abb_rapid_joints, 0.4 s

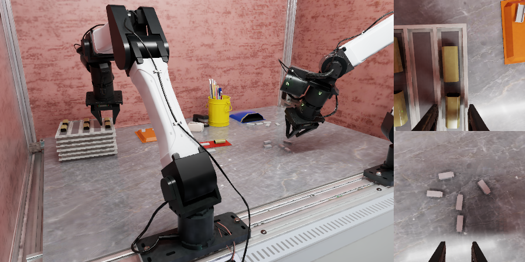R joints 47 79 42 -35 23 52, 239 -154 67, 49 -8 -87, -16 -99 0, 31. L joints 10 129 116 -58 6 18, 512 360 105, 33 -6 -94, -19 -98 -1, 37. Camera -370 485 360, 85 -42 -32, -44 -90 0
T_ROB_R: MoveAbsJ [46.7,78.9,42.3,-35.3,23.4,52.0], vmax, fine, tool0;
T_ROB_R: g_MoveTo 31.1;
T_ROB_L: MoveAbsJ [9.6,128.6,116.3,-58.4,6.0,18.5], vmax, fine, tool0;
T_ROB_L: g_MoveTo 36.7;

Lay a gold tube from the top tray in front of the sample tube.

T_ROB_R: g_MoveTo 31.5;
T_ROB_L: g_MoveTo 8.8;
